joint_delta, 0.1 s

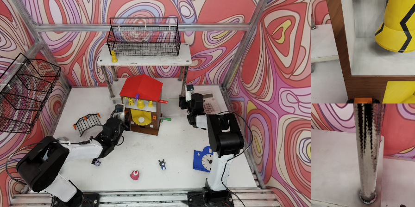R joints 6 112 57 37 -4 -2, 534 -244 131, 94 16 -30, 17 -99 1, 58. L joints -37 92 36 41 -24 -6, 387 98 157, 95 -19 -25, -20 -98 -1, 16. Camera -123 -58 873, 63 -1 -78, -2 -100 -1

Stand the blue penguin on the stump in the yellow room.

R500500500500500500501 L465476484479452480484
